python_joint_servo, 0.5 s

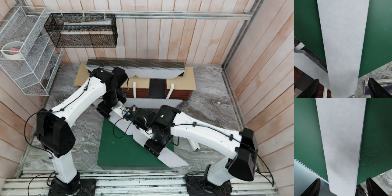R joints 62 89 80 -81 1 10, 130 -74 166, 0 0 -100, 77 -64 0, 73. L joints -30 107 101 -85 0 99, 297 128 166, -1 1 -100, -77 64 2, 74. Camera -123 -11 898, 56 -2 -83, -2 -100 1
right.servo_j([1.073, 1.549, 1.391, -1.408, 0.010, 0.173])
right.gripper.move(0.073)
left.servo_j([-0.530, 1.872, 1.759, -1.476, 0.005, 1.726])
left.gripper.move(0.074)

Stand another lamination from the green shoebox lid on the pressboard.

right.servo_j([1.079, 1.550, 1.309, -1.313, 0.009, 0.197])
left.servo_j([-0.525, 1.855, 1.657, -1.376, 0.008, 1.755])
left.gripper.move(0.073)
